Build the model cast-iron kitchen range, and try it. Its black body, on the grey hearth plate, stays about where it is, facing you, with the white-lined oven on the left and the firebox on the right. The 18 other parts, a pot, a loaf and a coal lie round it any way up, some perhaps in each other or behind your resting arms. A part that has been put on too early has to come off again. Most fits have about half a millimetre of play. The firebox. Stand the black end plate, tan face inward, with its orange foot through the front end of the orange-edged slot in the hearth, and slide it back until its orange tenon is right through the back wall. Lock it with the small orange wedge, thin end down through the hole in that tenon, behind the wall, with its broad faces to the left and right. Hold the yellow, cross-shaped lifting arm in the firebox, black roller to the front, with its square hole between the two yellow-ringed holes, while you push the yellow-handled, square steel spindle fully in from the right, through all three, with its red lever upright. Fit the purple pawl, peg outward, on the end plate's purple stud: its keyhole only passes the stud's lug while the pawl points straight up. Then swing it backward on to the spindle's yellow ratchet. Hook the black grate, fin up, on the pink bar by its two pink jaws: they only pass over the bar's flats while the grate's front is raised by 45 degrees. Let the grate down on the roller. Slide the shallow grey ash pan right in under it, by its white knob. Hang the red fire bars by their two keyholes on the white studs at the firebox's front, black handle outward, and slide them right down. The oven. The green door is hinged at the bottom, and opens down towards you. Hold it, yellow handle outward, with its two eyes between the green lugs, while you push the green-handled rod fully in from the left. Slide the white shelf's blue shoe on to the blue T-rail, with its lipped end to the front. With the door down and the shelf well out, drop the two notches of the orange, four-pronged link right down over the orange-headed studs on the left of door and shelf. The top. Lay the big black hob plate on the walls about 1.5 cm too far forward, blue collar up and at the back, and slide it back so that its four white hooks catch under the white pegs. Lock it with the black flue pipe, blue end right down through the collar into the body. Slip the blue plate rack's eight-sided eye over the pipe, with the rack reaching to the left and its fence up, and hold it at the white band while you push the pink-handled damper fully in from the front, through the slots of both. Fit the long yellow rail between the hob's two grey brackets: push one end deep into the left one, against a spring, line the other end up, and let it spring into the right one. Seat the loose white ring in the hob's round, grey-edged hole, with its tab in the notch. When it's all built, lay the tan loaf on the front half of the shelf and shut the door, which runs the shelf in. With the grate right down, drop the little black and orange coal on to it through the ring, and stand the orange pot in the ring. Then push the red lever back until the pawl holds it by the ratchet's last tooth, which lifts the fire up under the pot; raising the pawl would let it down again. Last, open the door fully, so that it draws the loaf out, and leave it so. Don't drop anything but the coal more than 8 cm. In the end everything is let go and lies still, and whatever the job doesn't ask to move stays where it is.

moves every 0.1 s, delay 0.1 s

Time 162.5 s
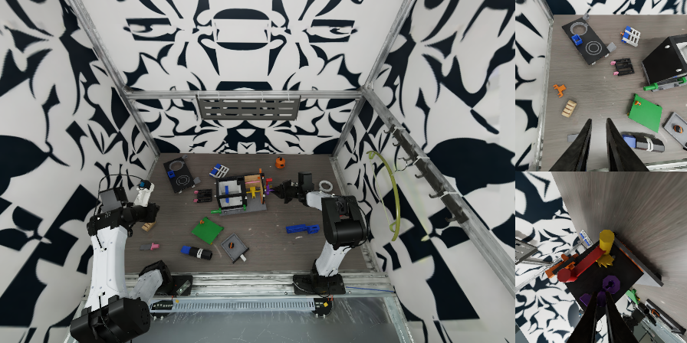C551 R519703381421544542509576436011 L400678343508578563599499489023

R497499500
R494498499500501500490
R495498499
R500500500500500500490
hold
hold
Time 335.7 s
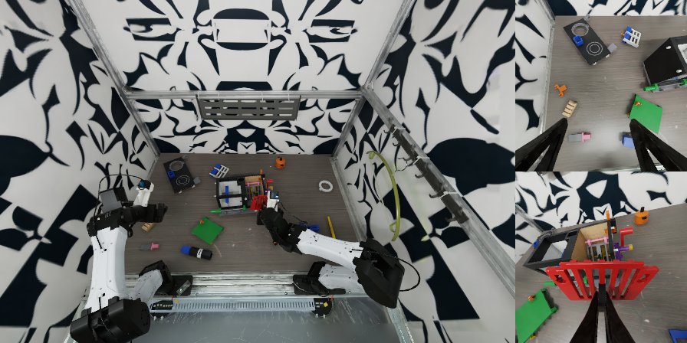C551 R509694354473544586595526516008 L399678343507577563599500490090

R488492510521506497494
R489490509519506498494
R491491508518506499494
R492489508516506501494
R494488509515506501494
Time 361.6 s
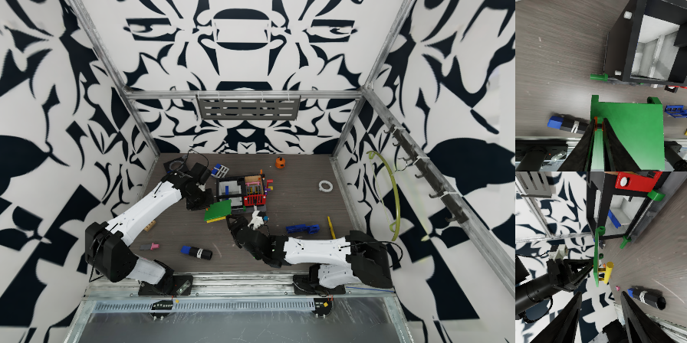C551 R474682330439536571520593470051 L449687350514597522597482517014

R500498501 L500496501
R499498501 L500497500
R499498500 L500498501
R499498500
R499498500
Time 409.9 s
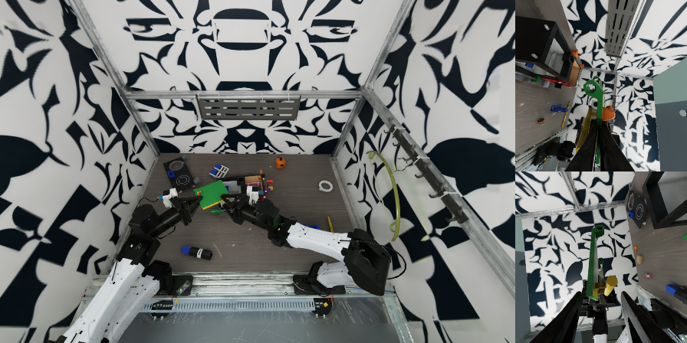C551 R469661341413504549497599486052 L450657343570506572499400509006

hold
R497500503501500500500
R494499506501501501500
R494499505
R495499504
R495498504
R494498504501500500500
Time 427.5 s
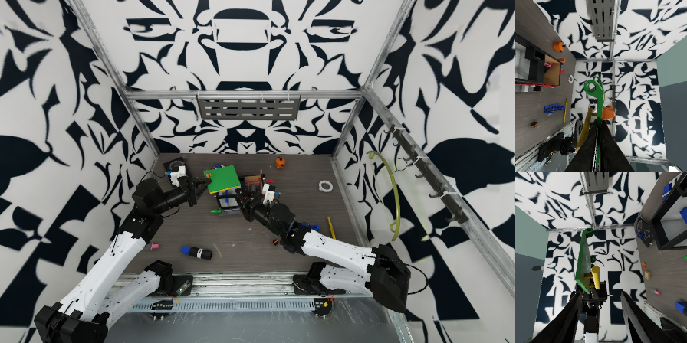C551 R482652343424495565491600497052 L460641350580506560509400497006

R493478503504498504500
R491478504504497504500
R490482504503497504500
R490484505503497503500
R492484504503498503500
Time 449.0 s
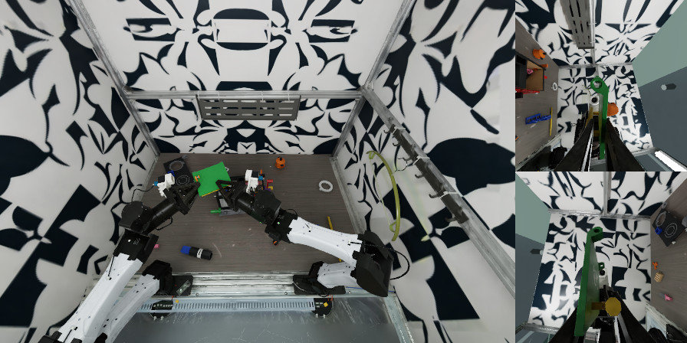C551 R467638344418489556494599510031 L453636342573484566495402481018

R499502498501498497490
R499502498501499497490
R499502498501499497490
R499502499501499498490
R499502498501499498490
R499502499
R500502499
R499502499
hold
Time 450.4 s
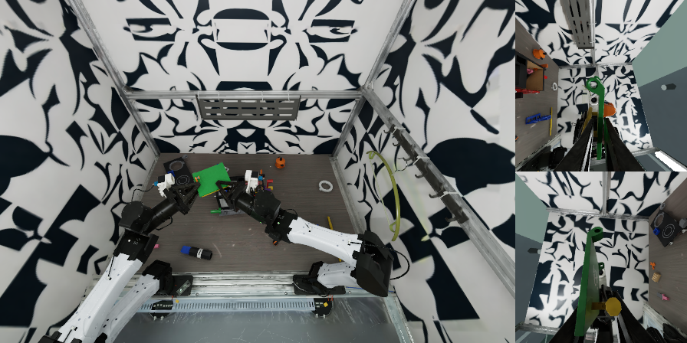C551 R467639344418490556496599511031 L453636342573484566495402482018

hold
R507500507489508506490 L499507485497507500519
R513501515478517512490 L497513470494514500519
R512523509473518512490 L488511465503510506510
R510544503472518512490 L480502464516505512500
R508567497474514507490 L482508483526501523500
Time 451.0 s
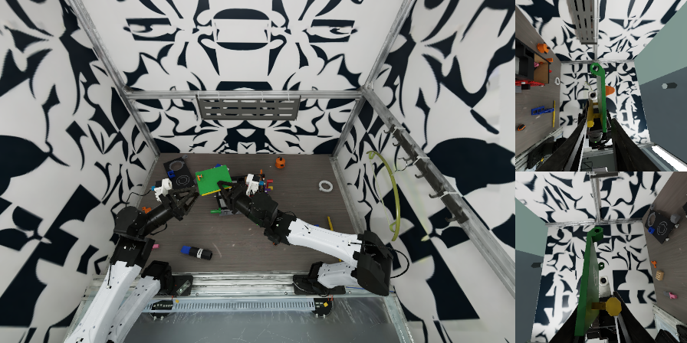C551 R468642344424495564490599496031 L449638336576485563495402482037

R508584496476513502490 L486518502532497533500
R509581499480512500490 L496533516532500539500
R509574500483511500490 L502538521534502541500
R510562501487510500490 L503542521535503542500
R511554502489509501490 L503543519537503542500
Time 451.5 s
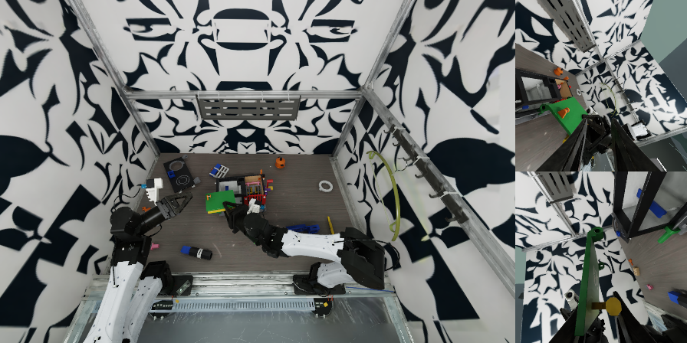C551 R470672340431516571492595471031 L445646339579493561530418452037

R511546503492508501490 L503543515539504542500
R511543503493507500490 L503542514540505542500
R510538505494507500490 L502544512539506543500
R511535506495506500490 L501544512539506543500
R510531506496506500490 L499545510538506543500
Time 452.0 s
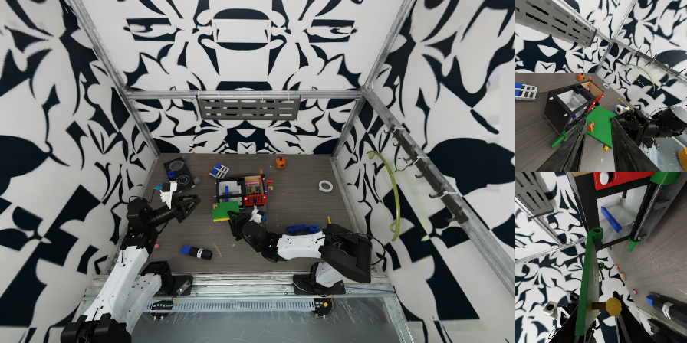C551 R472689340435525572495593462031 L445664346581508558557465426037

R511529507497506499490 L498547510537507543500
R509524507497505500490 L496547510537508543500
R509522508498505500490 L495546510537509543500
R509520509499504501490 L493546509536510544500
R507520509499504501490 L492544510536511545500
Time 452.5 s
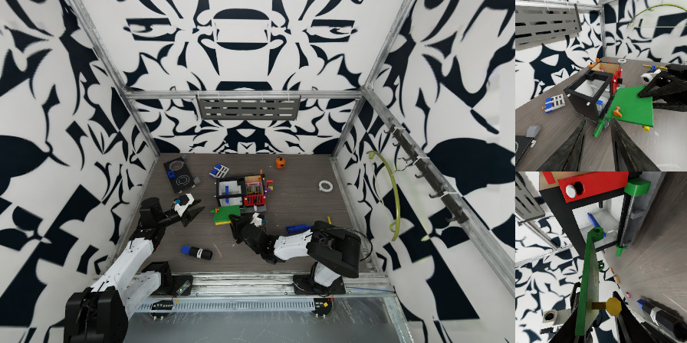C551 R473697340437529572496592460031 L445683350577526558553523418037

R509525510498504499490 L491541511536511544500
R510529510497504497490 L490541513534511544500
R510524508497504498490 L490539513528510537500
R510517505498503498490 L491536515523508531500
R508510502 L497535508512507521500
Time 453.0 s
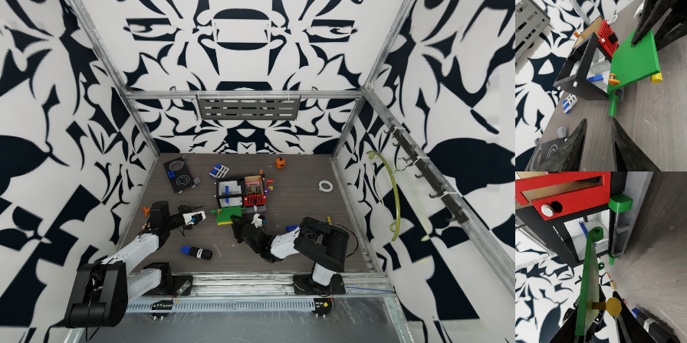C551 R474704343439531573498591459031 L442702352568543559520567428037

R508508502 L503536500502507513500
R508508502 L504522499500505507500
R508509502499503500490 L502510500501503503500
R507508502 L501501501503502502500
R505506503 L501499501503501501500
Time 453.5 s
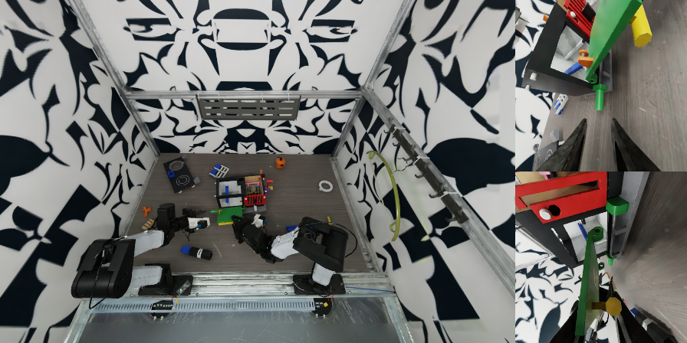C551 R475706343439532573497591459031 L442712353565551556507570429037

R503502502
R502500502
R502500501
hold
hold
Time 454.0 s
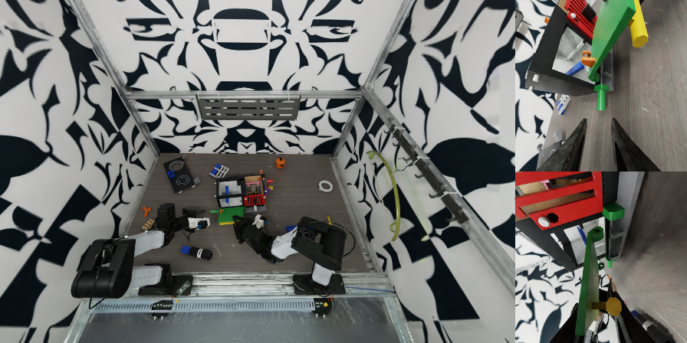C551 R476706343440531574496591458031 L442712353565551557506571430037

hold
hold
hold
L501505499491499499500
L502510500484498499500
L504509503480497499500
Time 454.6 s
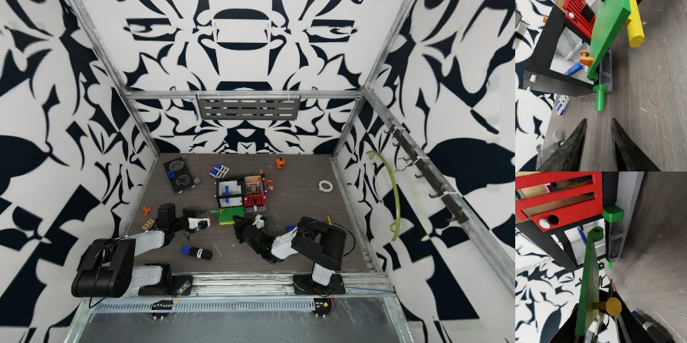C551 R476706343441531574496591458030 L443713352565552555505569428037

L505505506479497499500
L505504505479496499500
L504506504478496499500
L504506503480497500500
L503504503482497500500
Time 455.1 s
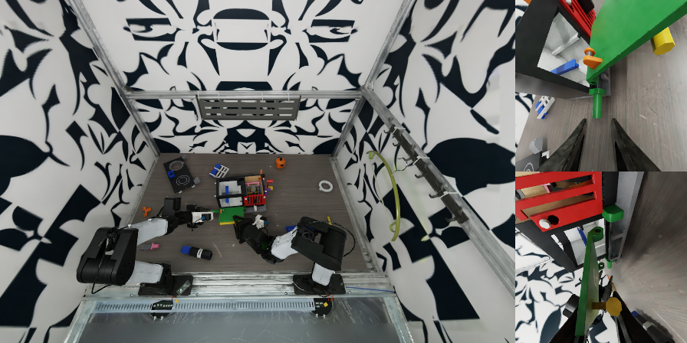C551 R476706343441531574496591458030 L445715356565562544506553416037

L503502503486497500500
L503501503487497499500
L503501504487498499500
L503500506488498499500
L502499505490498499500
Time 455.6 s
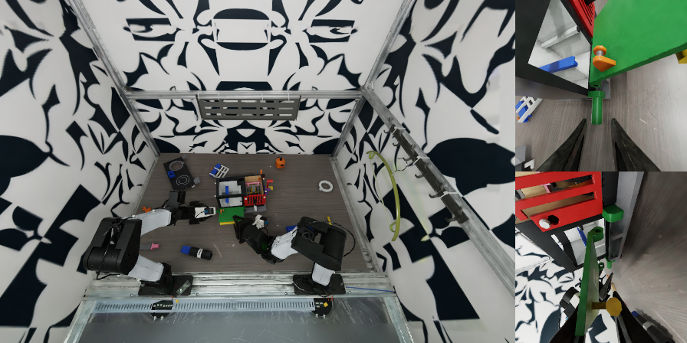C551 R476706343441531574496591458030 L447716358564568535506541409037

L501499501493498499500
L500499498494498499500
L500498499496499500500
L501498500496499500500
L501497501497499499500
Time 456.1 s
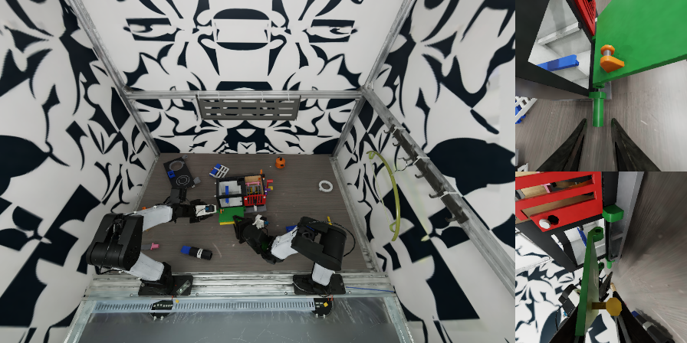C551 R476706343441531574496591458030 L447716358564570532507536407037

L500497502
hold
hold
hold
L502501504501499500500
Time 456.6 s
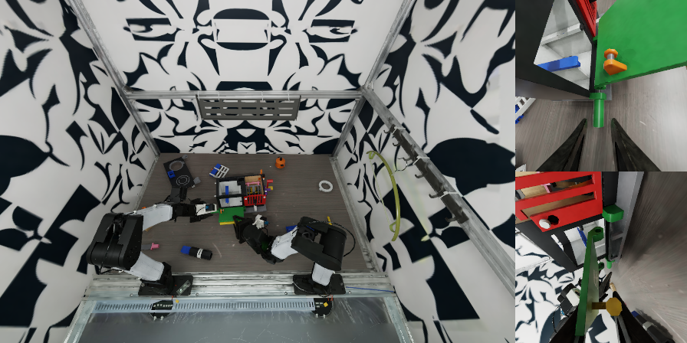C551 R476706343441531574496591458030 L447716358564570531508534406037

L504502508502498500500
L504502509503498500500
L505503509503499500500
L505503507503500500500
L505504506
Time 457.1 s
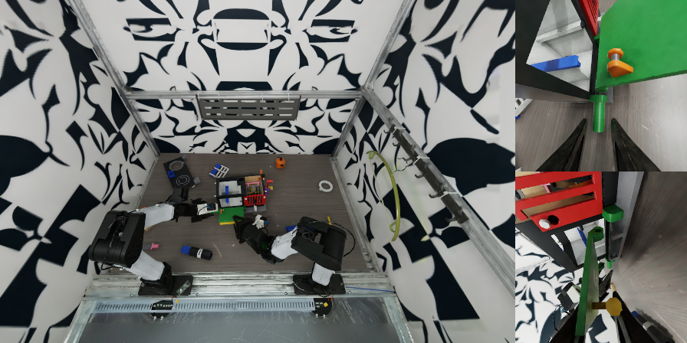C551 R476706343441531574496591458030 L449717359564570531509533406037

L506504505
L506505505503501501500
L506505504
L503504503
L502501504
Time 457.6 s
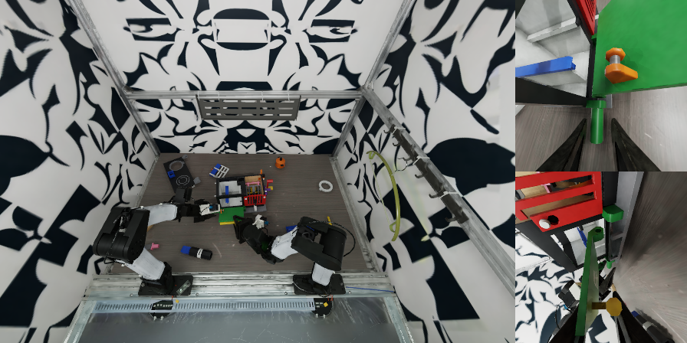C551 R476707343441532574496591458030 L451720360565570529508532406037

L501500503
L500501503
L500501502
L500501502
hold
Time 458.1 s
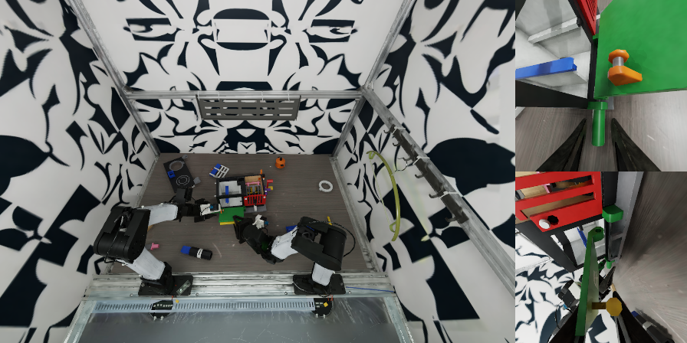C551 R476707343441532574496591458030 L451719361564570531508533406037

hold
L500502498
L500503497
L500502497
hold
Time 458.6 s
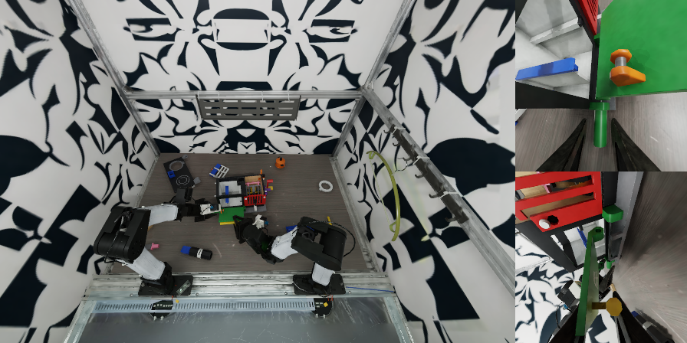C551 R476707343441532574496591458030 L451720361564570532508535407037

hold
hold
L500500500499500500463
L500500500499500500463
L500500499499500500484
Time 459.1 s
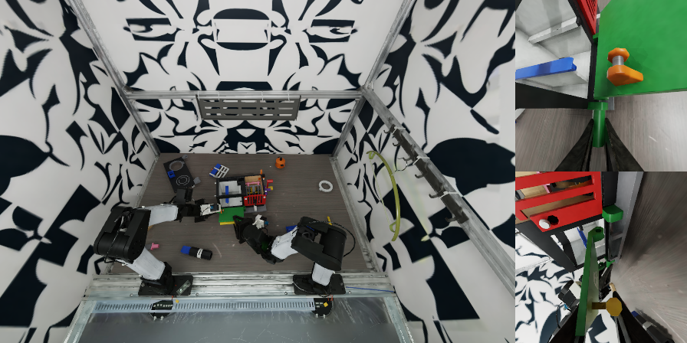C551 R476707343441532574496591458030 L451720361564570531508534406017

L500500500500500500484
L500500500500501500484
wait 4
L497500499
L494500497
L493501496500502500490
L491501495
L489501495
L490501495
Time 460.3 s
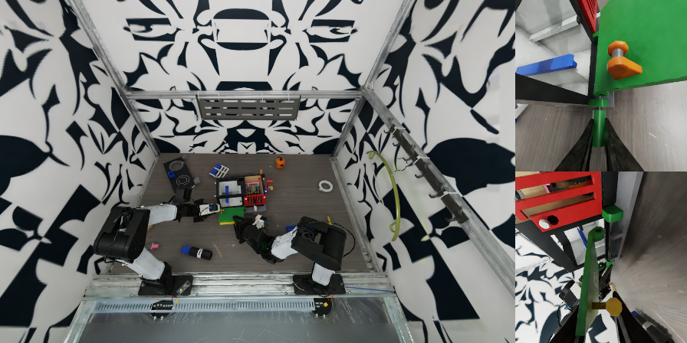C551 R476707343441532574496591458030 L450720361564570531507535407017

L490500495
L489500496
L489500497
L489500498498498500490
L489499498498497500490
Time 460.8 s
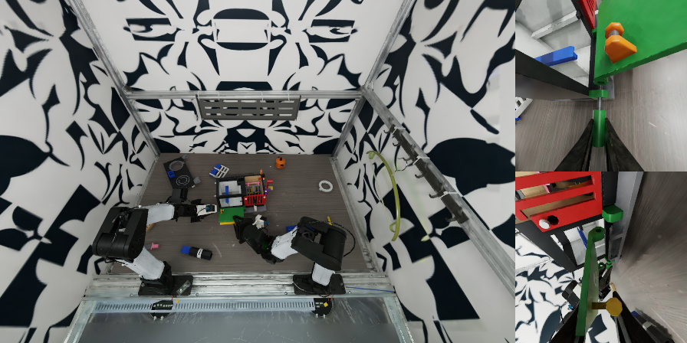C551 R476707343441532574496591458030 L447720360565569531506536407017

L488499499498497500490
L490499499498497500490
L492499499
L495499500
L495499500
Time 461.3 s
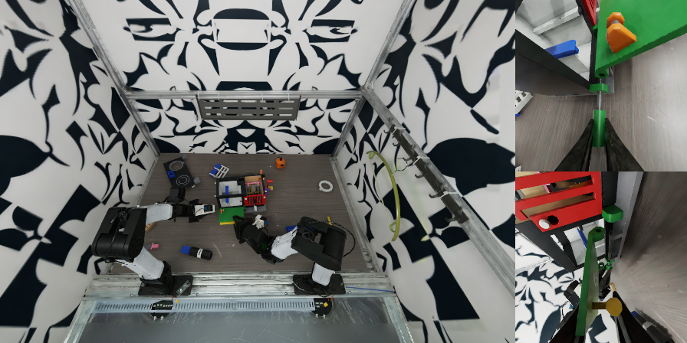C551 R476707343441532574496591458030 L445720360565569531507535407017

L495499500
L495499500
L496499500
L496499500
L497499500
L498499500
hold
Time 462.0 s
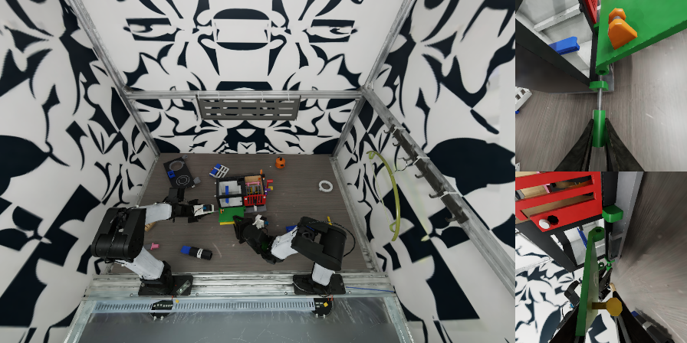C551 R476707343441532574496591458030 L444720360565570531508534406017

hold
L495500497501502500490
L489501493500504500490
L483501492500504500490
L482500492500503499490
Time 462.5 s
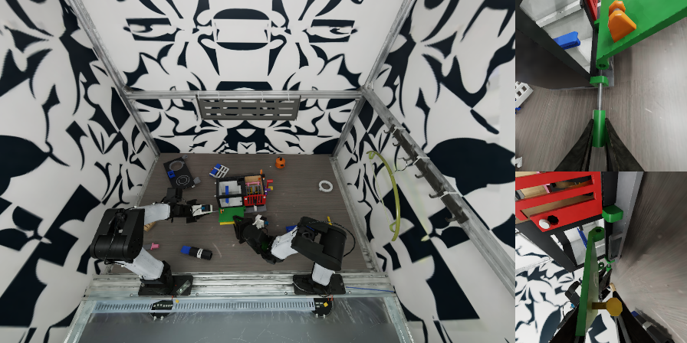C551 R476707343441532574496591458030 L441720360564570531508534406017

L482500492500503499490
L483500492500504499490
L483500492500504500490
L484500493500504499490
L484501493500504499490
